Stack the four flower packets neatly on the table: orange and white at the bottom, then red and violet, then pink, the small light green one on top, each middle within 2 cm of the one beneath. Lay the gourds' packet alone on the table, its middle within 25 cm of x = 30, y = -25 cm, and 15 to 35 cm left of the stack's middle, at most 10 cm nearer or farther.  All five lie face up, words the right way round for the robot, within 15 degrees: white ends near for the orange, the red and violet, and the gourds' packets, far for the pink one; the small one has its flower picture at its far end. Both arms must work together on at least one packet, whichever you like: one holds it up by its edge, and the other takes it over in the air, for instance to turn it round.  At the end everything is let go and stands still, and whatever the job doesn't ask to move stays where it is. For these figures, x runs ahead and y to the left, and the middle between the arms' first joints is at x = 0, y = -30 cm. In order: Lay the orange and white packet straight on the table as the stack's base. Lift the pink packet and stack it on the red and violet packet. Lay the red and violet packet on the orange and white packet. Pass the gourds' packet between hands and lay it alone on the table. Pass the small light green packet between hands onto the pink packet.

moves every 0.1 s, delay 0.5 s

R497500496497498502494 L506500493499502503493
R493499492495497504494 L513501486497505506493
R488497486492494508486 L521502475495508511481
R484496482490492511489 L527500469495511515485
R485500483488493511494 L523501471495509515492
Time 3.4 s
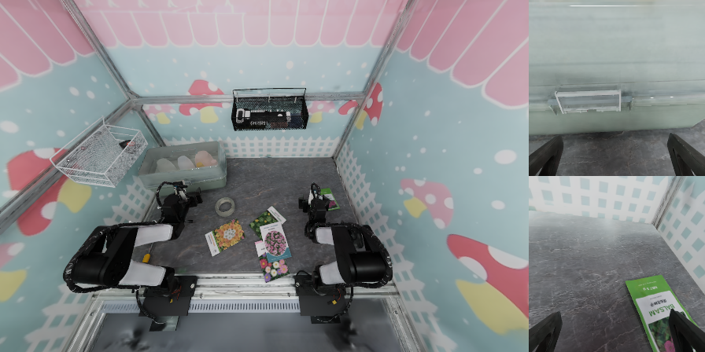C552 R566680356517536592598483489096 L404672364487526596599499514096

R483505482486492512488 L521506470494509516485
R482507481485492513488 L521509469493509518485
R484504483487493512494 L519510470493508517492
R483501483487492513489 L520510469493508518486
R482500482486492513489 L519511468492508518486
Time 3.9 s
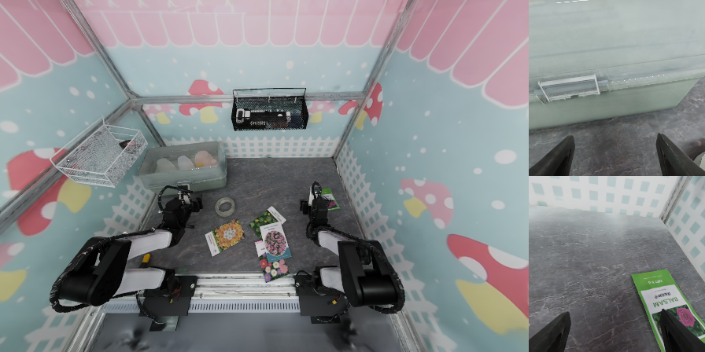C552 R563678352509544589599489496080 L414672356495528596600509502075

R483499484488492513494 L516513470492507517492
R481499482488492513488 L515514469492507518485
R481500480487492513488 L516516467492507519485
R482498482488492512494 L514515469492506518492
R481496482488492513489 L513515468492506519487
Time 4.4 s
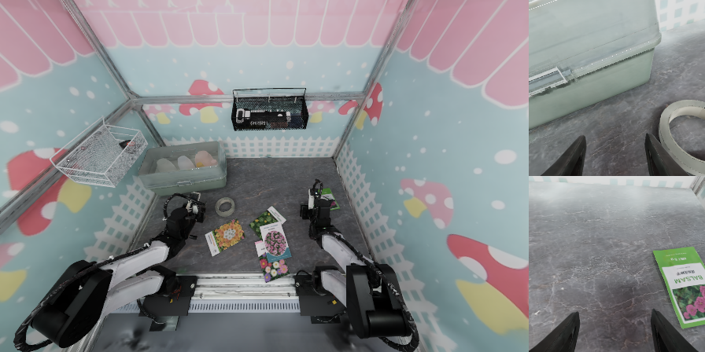C552 R558681345494559580600502506058 L425673345504534594595526486047

R481497481488491514489 L512515468493505520487
R481497482489492513494 L512511471494505518493
R481496481489492513489 L513507473495505517500
R479495481489491513489 L515503474496504516500
R481494483490492512494 L514502476497503514500
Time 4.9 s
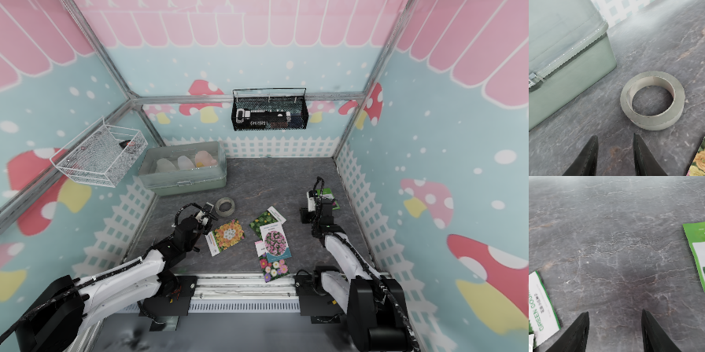C552 R553682338480569570598515513044 L436676334512541591587540471030

R481495482489491513495 L515505474496504515500
R480497480488490513495 L513506474496503516500
R481498482489491512500 L513504476497503514500
R480499480489490513500 L514505475497504514500
R480498480489490513500 L514506474497504514500
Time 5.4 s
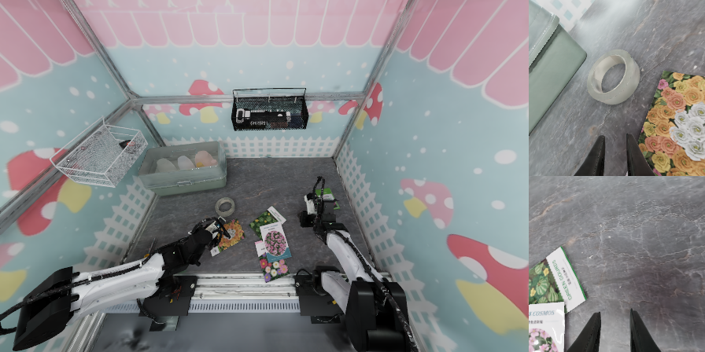C552 R547684331464575555593532518026 L448682319516552584568555452020

R481497482490490513500 L514506476498504514500
R478497479488489514500 L512505479498503512500
R478498478488489515500 L508504484499502511500
R481496481490491513500 L503501490500501508500
R483496483491491512500 L499498496501499505500
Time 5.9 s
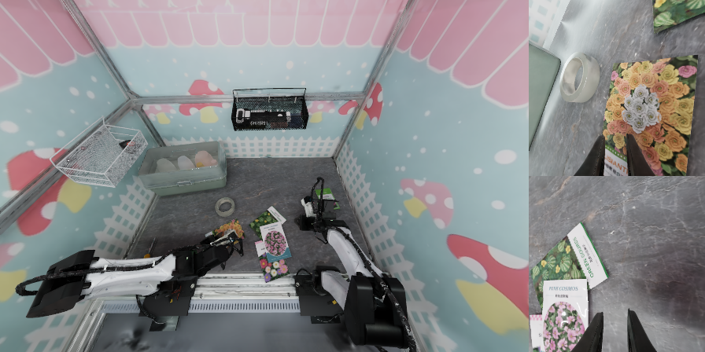C552 R542686325451577541587546519021 L456686309516561578552562441020

R484495485492492511500 L496496500502498503500
R485496487493493511500 L497495501502498502500
R486495488494494510500 L498495502503498501500
R488494490495494509500 L498495502503498501500
R489495490495495508500 L498495502503498501500
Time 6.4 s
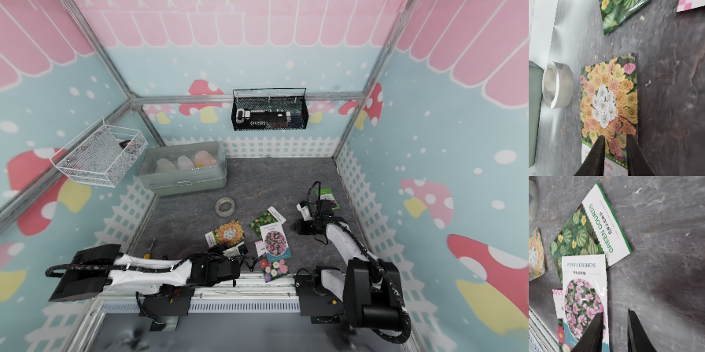C552 R536688317436574522577561519021 L462690300513566574538565434020

R489495491495495508500 L499495502
R489495492496495508500 L499496502
R489495492496495508500 L499498501
R491494494497496507500
R492492495498497506500
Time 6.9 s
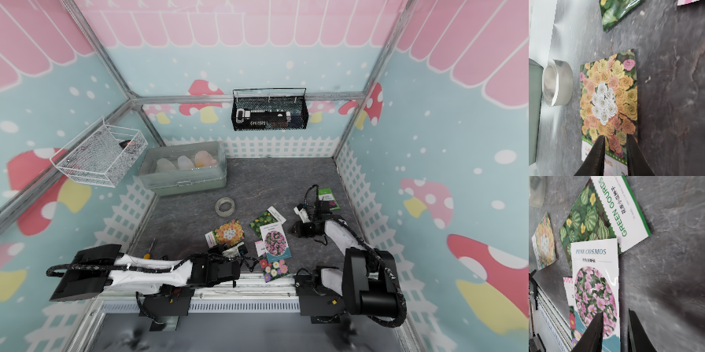C552 R533690313430570512571568517021 L462690300512566574538566435020

R494492497499498505500
R494492497499498504500
R494492497499498504500
R495493497499498504500
R496493499499499503500
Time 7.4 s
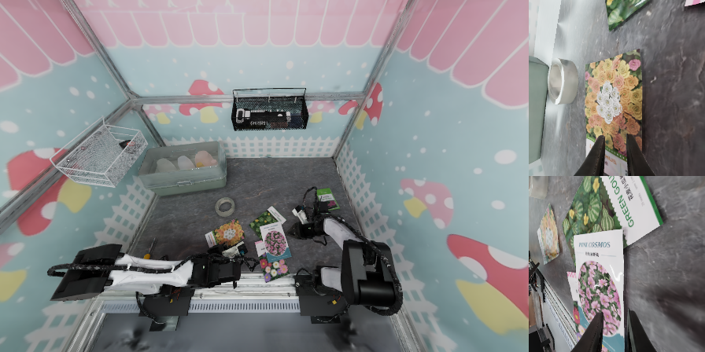C552 R532691312427568508568571517021 L461689300511565575538567437020

R497495500
R498497500
hold
hold
hold
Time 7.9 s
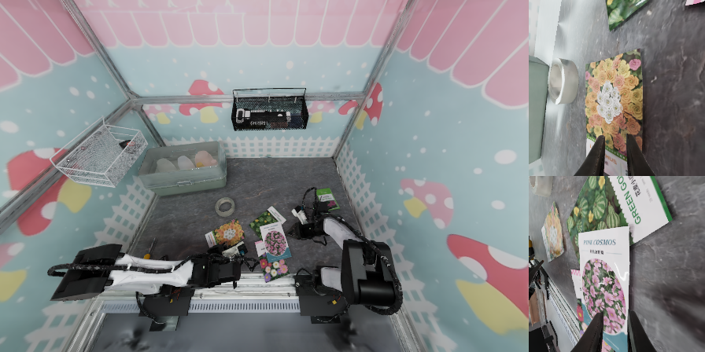C552 R531690311425566507566573517021 L461689300510565575538567437020

hold
R498508498 L503509501
R496514496 L506516501499501500500
R494519494 L507519501
R496520495 L505518501
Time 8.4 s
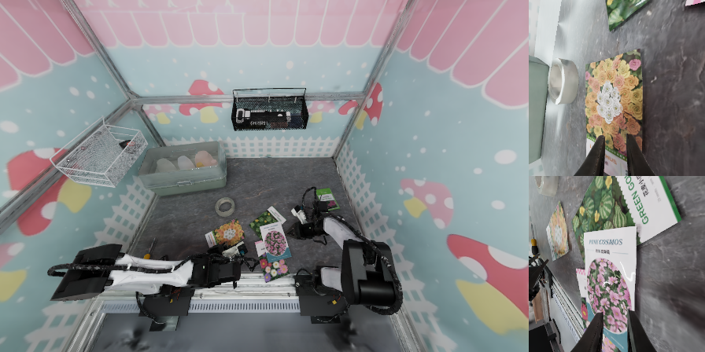C552 R530689311424565506565574517021 L461689300511565575538567437020

R499519498 L501517500
R501514501 L498513500
R502513500 L497513499
R503512499 L498512498
R503511498 L497512498
R503512497 L496512497
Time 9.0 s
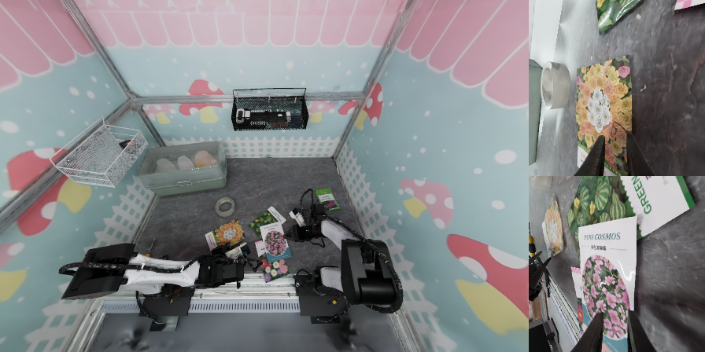C552 R528693309424565505564574518021 L464694301511564576539567437020

R504512497 L496512497
R504513497 L496513496
R504512497 L495513497
R503510497 L495511497
R503508497 L494511497
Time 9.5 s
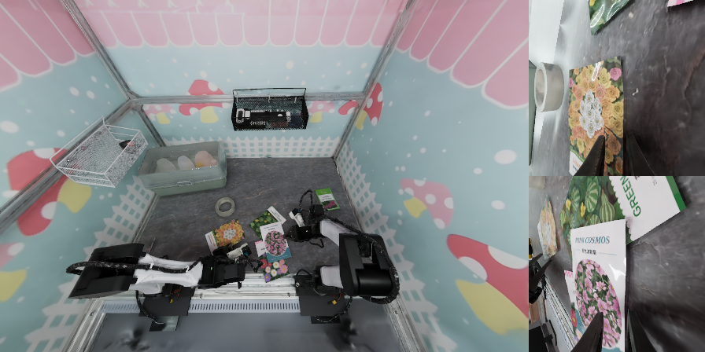C552 R528696310424565505564574518021 L465696301511564576539567437020

R503508496 L493511496497501501500
R503508495 L493511496497501501500
R503508495 L493511496497501502500
R504508495 L492511496496500502500
R504508495 L492511496495500503500
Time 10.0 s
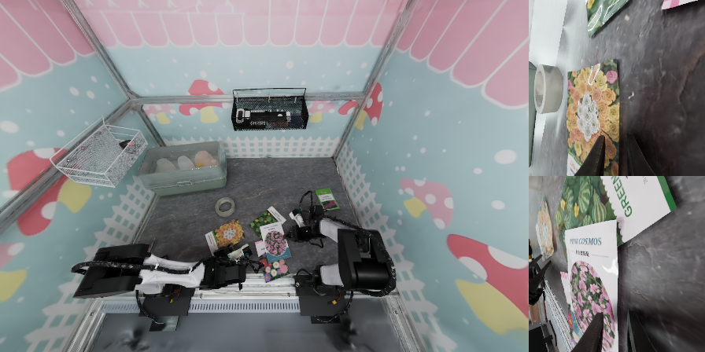C552 R529697310423564505564575517021 L466697301512563577539568438020

R503508495 L492511496495500503500
R503508495498500497500 L493511496495501503500
R503508496498500496500 L493511495495501503500
R504508496498500496500 L493511495495501503500
R500509495498500496500 L490511499495501503500
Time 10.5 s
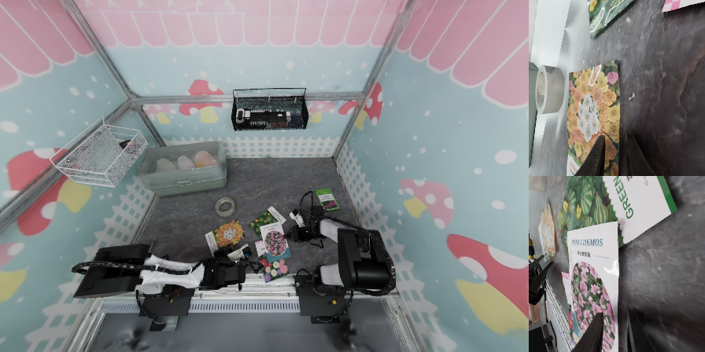C552 R529697310422562507562576518021 L466697301513562578539569439020

R496511494498500496500 L488512504495501503500
R491511493498500496500 L486512507495501503500
R488510491497501495500 L483512510495501504500
R492513493497502494489 L484514507495502505488
R498516494496503494489 L486516502495503505488
R504516498496504494485 L489516498496503506487
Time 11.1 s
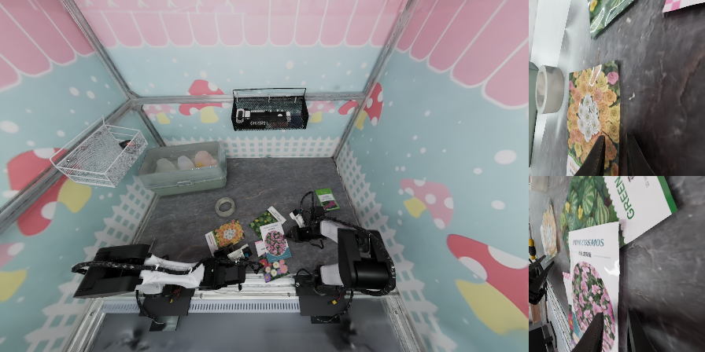C552 R528697310421561507561577519021 L466697301513561578540569439020

R507515498496503495491 L492514496496503505494
R507514497496502494494 L492513496496502505500
R508514496496502493494 L492513495495501504500
R510500496497502492495 L493499493495501504500
R513487497497502491495 L494485491495501504500
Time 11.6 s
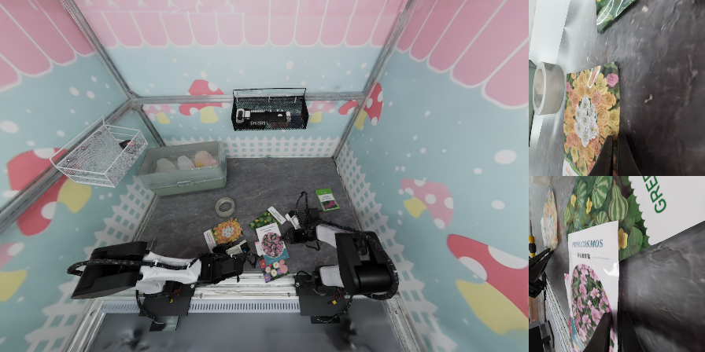C552 R523699309420560507560577521007 L464698305514562578541568439003

R512472498497502491495 L495470492495501503500
R510461499498501493496 L497458495496501501500
R507473497497501494496 L496468497
R506486495496501496500 L493484497498500503500
R504498494495501496500 L491499497498500505500
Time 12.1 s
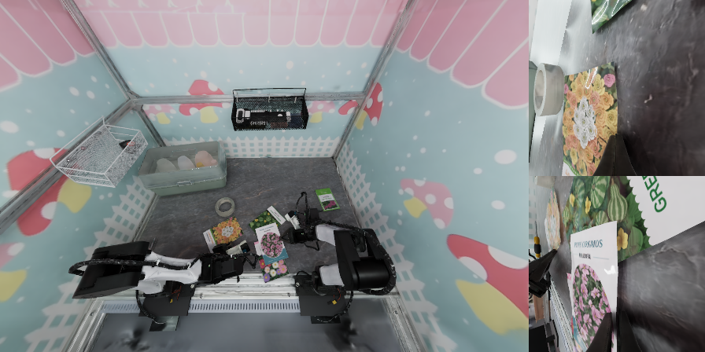C552 R523698309419559506559579520005 L463698305512562578539569439001

R504499496497501497500 L493501498498500504500
R504500497497501497499 L498500498
R504500498498501497499
R503500499498501497499
R503500500499500497499 L502498500
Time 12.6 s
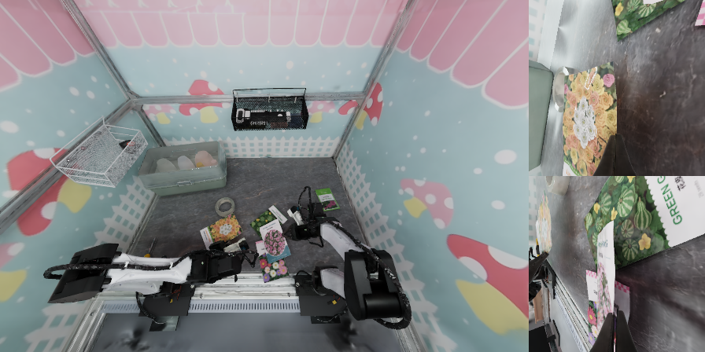C552 R525688309422562507562576520002 L463687304512564576539567437000

R502500501 L502498500
R502501501
R501502501
R501502501
R501502501
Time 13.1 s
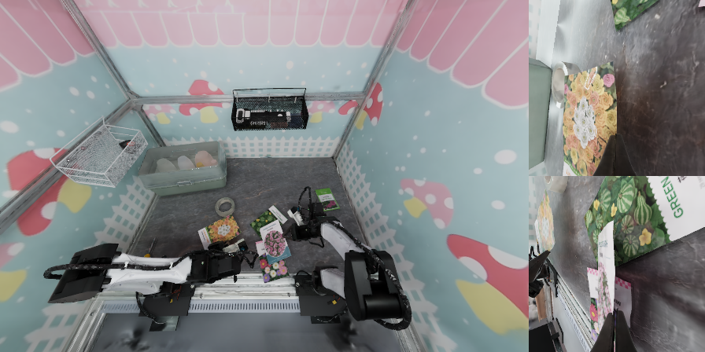C552 R525687308422563506563576518001 L462688303511565575537567436000

R501502501
R501502501
R501502501
R501502501
R501502501
R501502501
R501502500
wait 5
R501495500 L501494502500496500500
R501489500499501501500 L503489503500492500500
R503483503498501507500 L506484506501484500500
R503479504496500514500 L503486508501478502500
R503478506495499522500 L498491509501473505500
R499477504494498529500 L494494510502471506500
R502469511498498527500 L491498510502470506500
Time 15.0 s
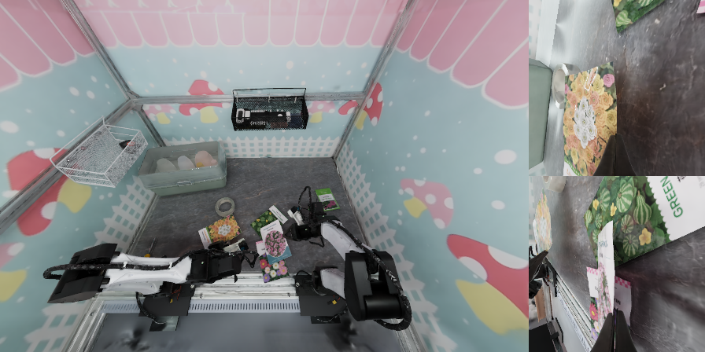C552 R526687309423564505564575518001 L463686303511565575539567436000

R507460520502498523500 L489501510503470506500
R503459520506499519500 L485502507503478507500
R505458523507499514500 L485503505502481507500
R507459521506500510500 L485504504502482507500
R514458529506501506500 L490506506501481507500
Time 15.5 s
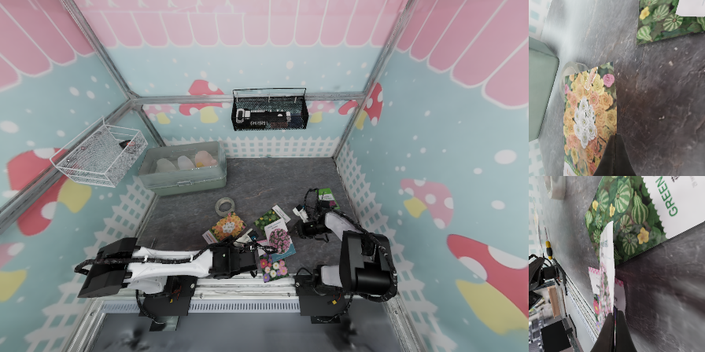C552 R532687311418557500556582507001 L472679307492567574559563450000

R510466522504502506500 L490507504501486507500
R511471520503502503500 L489510502500485508500
R513473521502501500500 L489512501499483508500
R516472527504502498500 L492513503499482507500
R513476525505502497500 L492519503498478507500
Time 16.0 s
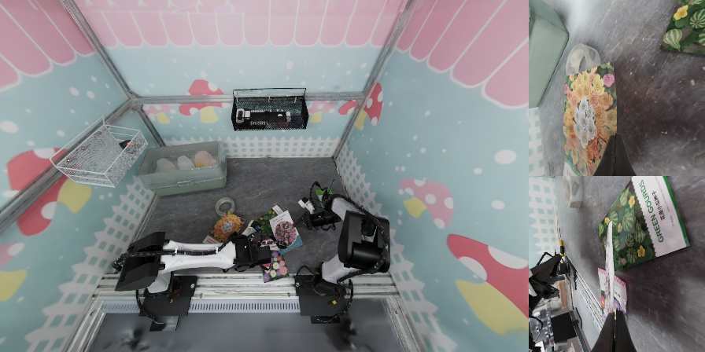C552 R540678321417555501555583514001 L473679310474565571570563468000

R507484517503501498500 L491523503498475508500
R500488509 L491526502498477508500
R495488507500502505500 L487526499498482509500
R491486505501503508500 L484522496498486509500
R490485505501503510500 L486517495498489509500
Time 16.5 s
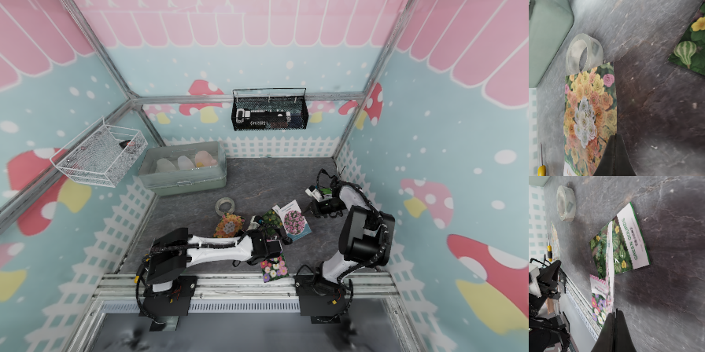C552 R549672330425566504565574519001 L476682313461565565576563483000

R489484506502503510500 L487515496498491508500
R489484506502503511500 L485511496497494509500
R489484506503502510500 L484511496497496509500
R490486506503502510500 L485511497497497509500
R490488505503502509500 L486513497497498510500
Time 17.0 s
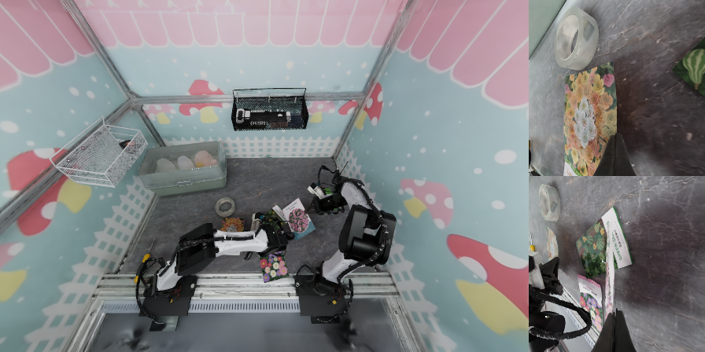C552 R552673331430571503570569518001 L478691315448565555578562499000

R492491504502502508500 L486515497497498510500
R494494504502501506500 L486513497497498509500
R496496503502501504500 L487510497498498508500
R498498502 L488508498498498507500
L488508498498499507500
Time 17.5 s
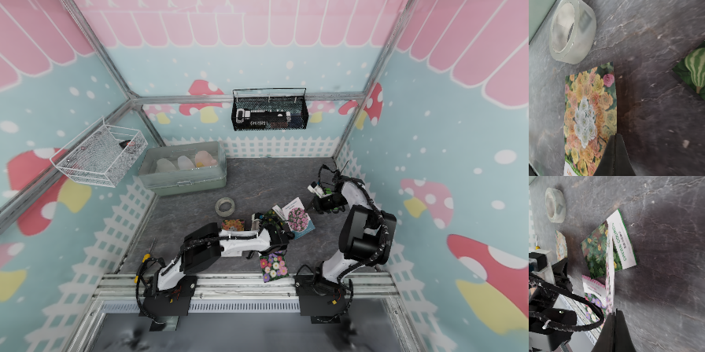C552 R551671332428569503568571517000 L477693315446566553578562502000

L488508498498499508500
L488507497498499508500
R501502500 L488506497498499507500
R501502500 L489503498498499506500
R501502500 L492499498498500505500
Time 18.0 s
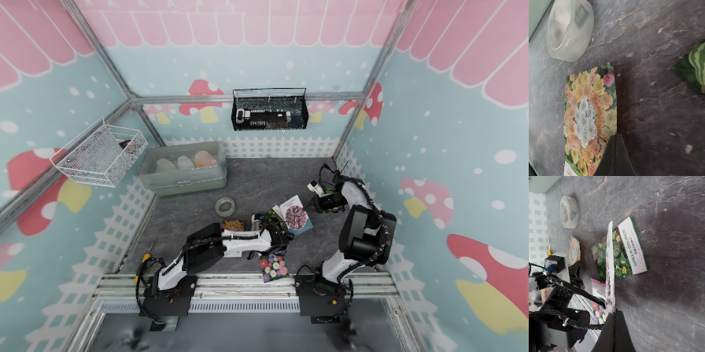C552 R549669333423564506564575518000 L477695315445565552577563503000

L494499498499500503500
L496500498
R501501499 L498500499
R500501498
R500501498
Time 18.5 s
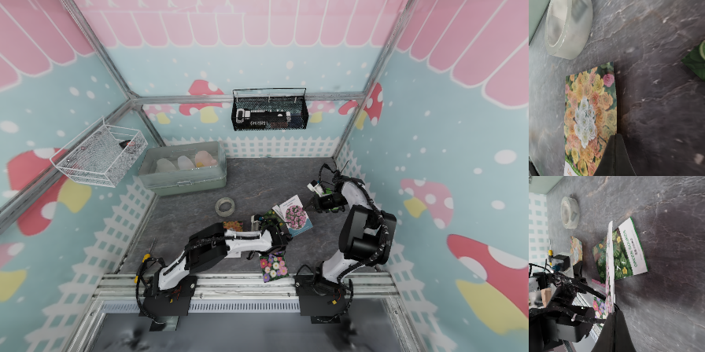C552 R549669333423564506564575518000 L475697315442563551575566503000

R500501498
hold
hold
hold
hold
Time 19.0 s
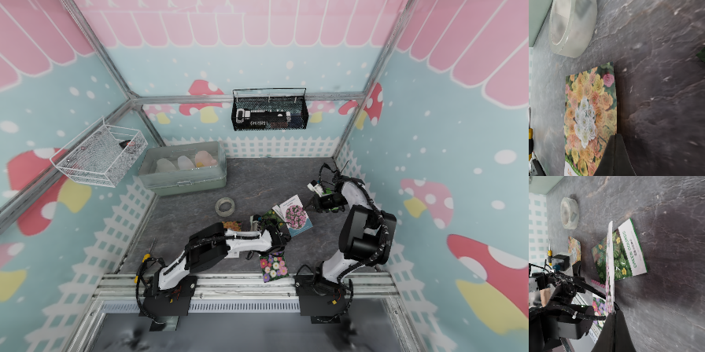C552 R549669333423564506564575518000 L474697315440562550573568502000

L501500500500500500520
L501499500500500500520
L503496500500500500515
L506494500
L511485501
L515479501
L511481499500504501500
L506486496499508502500
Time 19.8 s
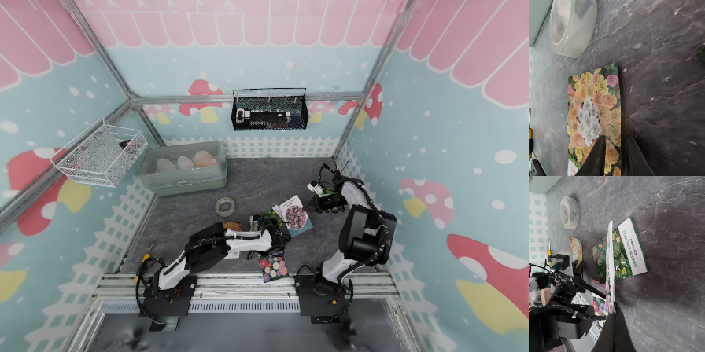C552 R549669333423564506564575518000 L473697315440562550573569502019

L502488493499516503500
L505483493500523502500
L511478496501528498500
L518475499502530495500
L520479501503531494500
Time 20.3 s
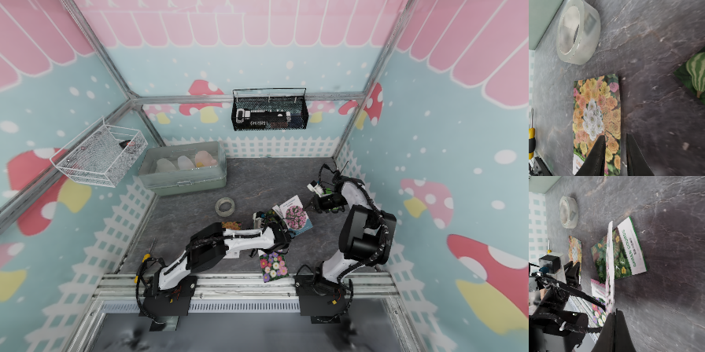C552 R549669333423564506564575518000 L478692315441563551574567502019

L520483501503531495500
L521485501503531496500
L523485501503531495500
L525484500503532494500
L525484500503532494500
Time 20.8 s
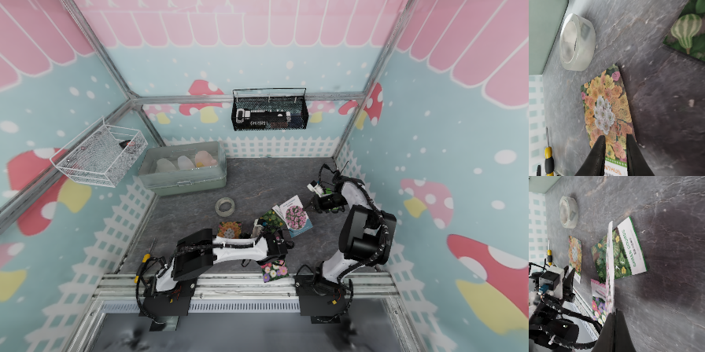C552 R549669333423564506564575518000 L477688310453563562568571480019

L526484499504532493500
L528484499504531493500
L528485498504531493500
L529484497504531493500
L529484496503531492500
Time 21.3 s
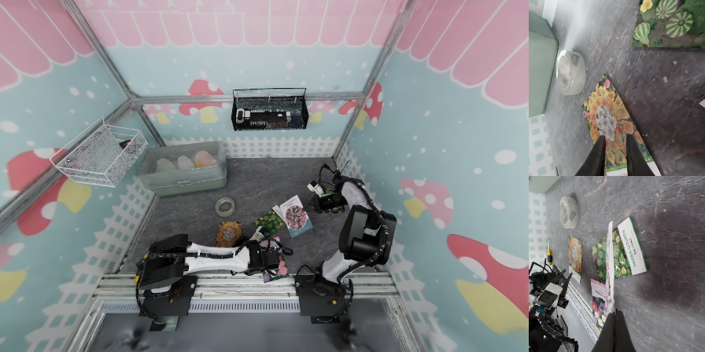C552 R549669333423564506564575518000 L479686307480565573554570453019

L529484494502532492500
L532484493501532491500
L532484492501532491500
L532484492501532491500
L531484491501532491500
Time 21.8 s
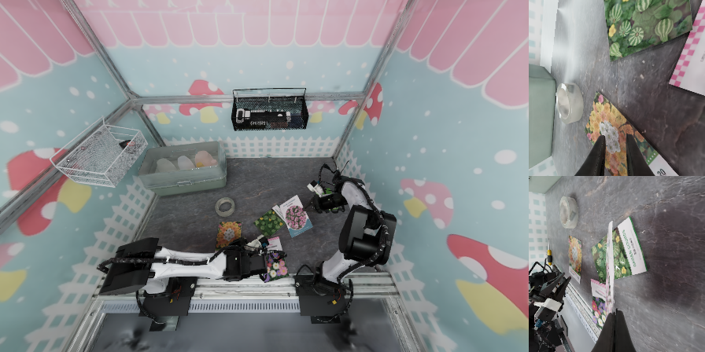C552 R549669333423564506564575518000 L480685304505566575533570436019

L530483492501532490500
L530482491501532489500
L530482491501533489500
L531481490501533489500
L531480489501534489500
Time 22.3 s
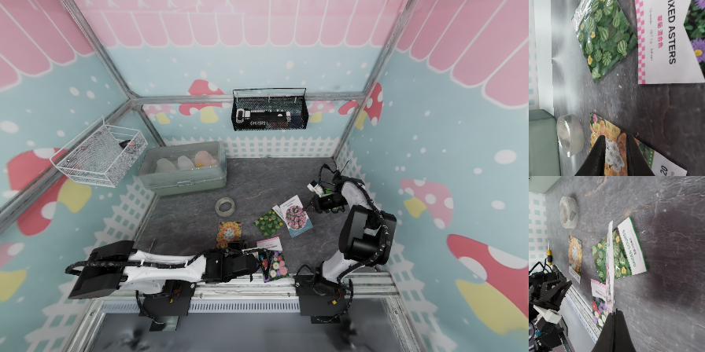C552 R549669333423564506564575518000 L483685300531569566507568427019

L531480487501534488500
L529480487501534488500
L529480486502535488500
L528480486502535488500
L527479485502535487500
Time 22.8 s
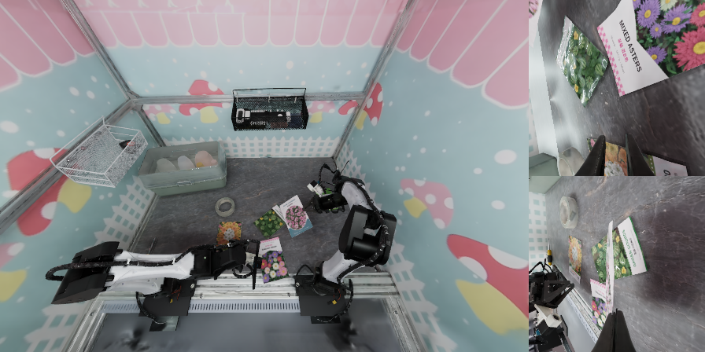C552 R549669333423564506564575518000 L485686297548571550484564425019

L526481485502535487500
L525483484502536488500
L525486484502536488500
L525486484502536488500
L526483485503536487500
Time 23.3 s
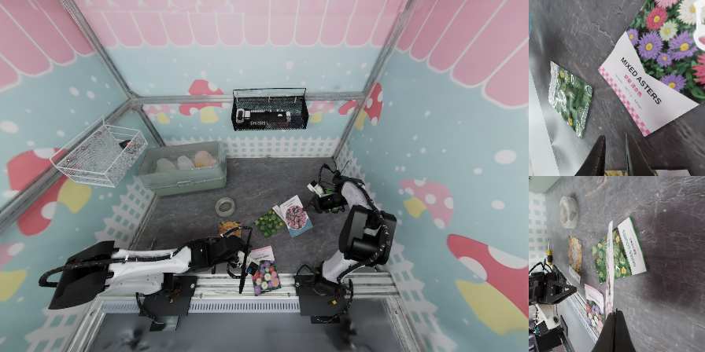C552 R549669333423564506564575518000 L488687293563573525457560433019

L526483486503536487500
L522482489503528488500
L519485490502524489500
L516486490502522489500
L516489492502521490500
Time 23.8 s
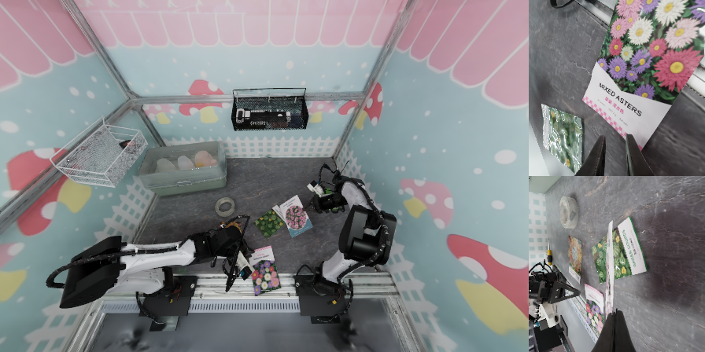C552 R549669333423564506564575518000 L490690288568573497436558449019

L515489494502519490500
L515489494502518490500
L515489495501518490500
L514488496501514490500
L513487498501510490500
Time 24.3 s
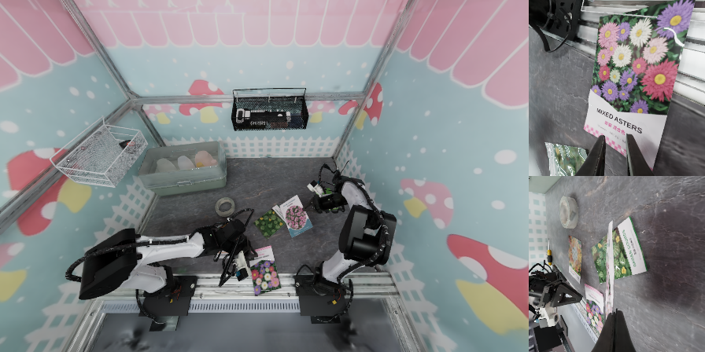C552 R549669333424564506564575518000 L492691285567571480427559465019

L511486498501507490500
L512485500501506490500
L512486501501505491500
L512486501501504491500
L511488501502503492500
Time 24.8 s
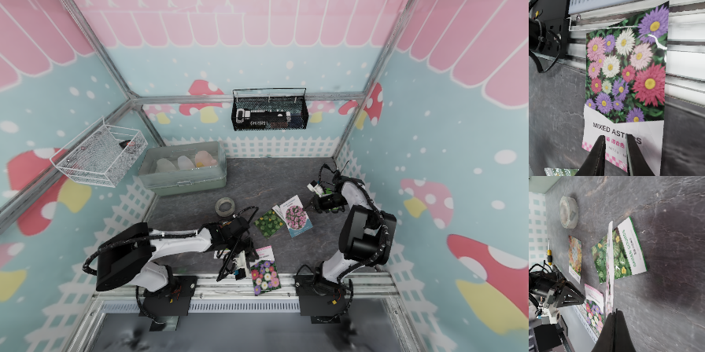C552 R549669333424564506564575518000 L493692283563570468423559477019

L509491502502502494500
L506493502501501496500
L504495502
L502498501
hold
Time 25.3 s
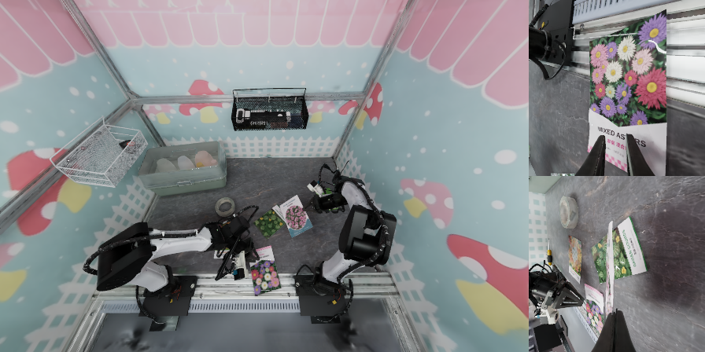C552 R549669333424564506564575518000 L494691282565567466425563479019

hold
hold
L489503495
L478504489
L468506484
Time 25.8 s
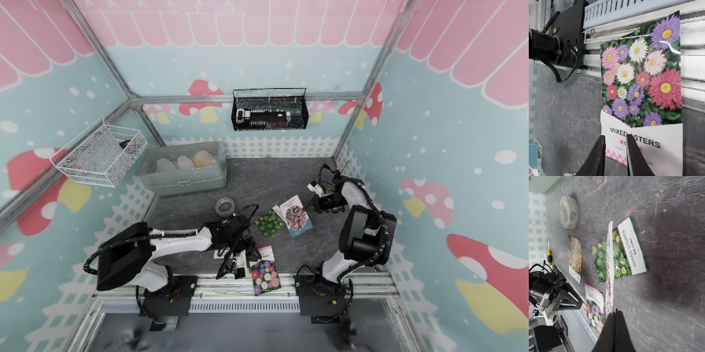C552 R549669333424564506564575518000 L496689283568565465427566481019

L464504481501501500500
L478508488
L489514493
L497517497
L497518498
L496516497
L495514497
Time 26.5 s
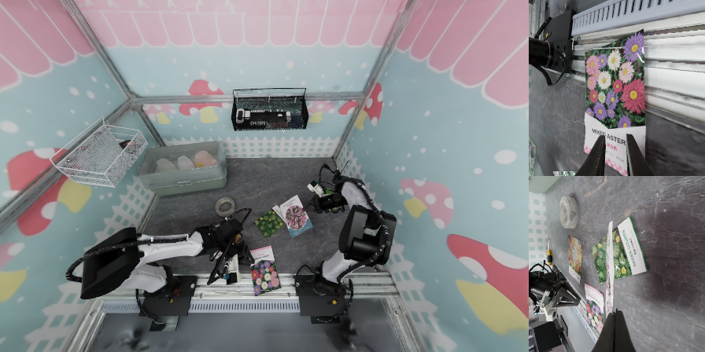C552 R549669333424564506564575518000 L487691278567565465427565481019

L494513497
L494513497
L497513497
L501513498
L506511499
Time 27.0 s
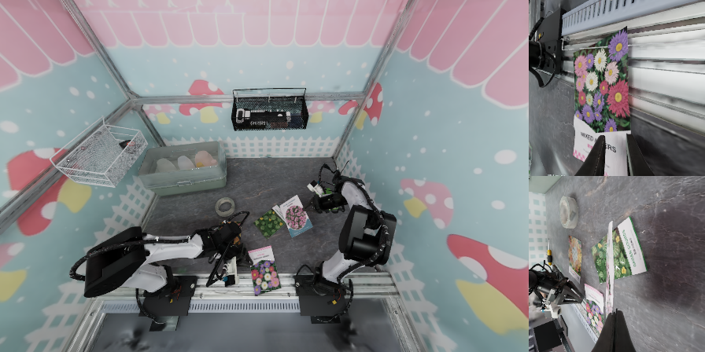C552 R549669333424564506564575518000 L486695278568565466427566482019

L508511500499500503500
L506514501499499504488
L502516499499498505488
L496516498499498505486
L494514498500497505494
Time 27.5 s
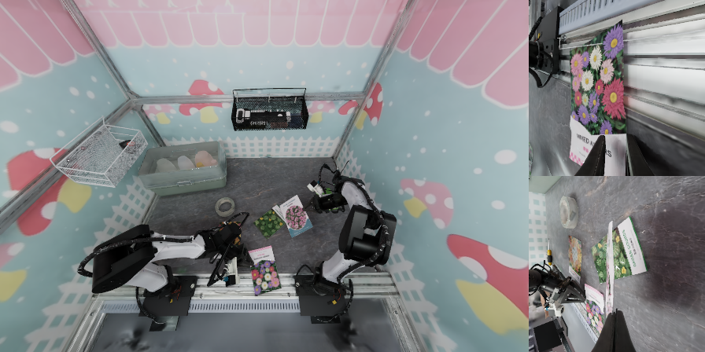C552 R549669333424564506564575518000 L488697278570563465429569483019

L493513498500497506500
L491513497499497507500
L488500497499497507500
L486487496499497507500
L487472496499497507500
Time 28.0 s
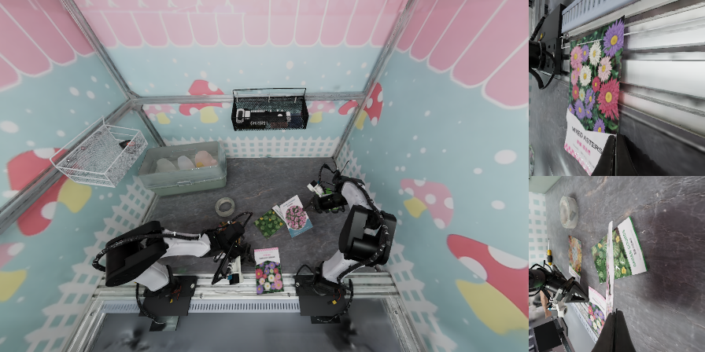C552 R549669333424564506564575518000 L491698279570561464431570484001

L491461498499498505500
L493472499499498505500
L491490498498498506500
L488506495497498508500
L490508496498498507500
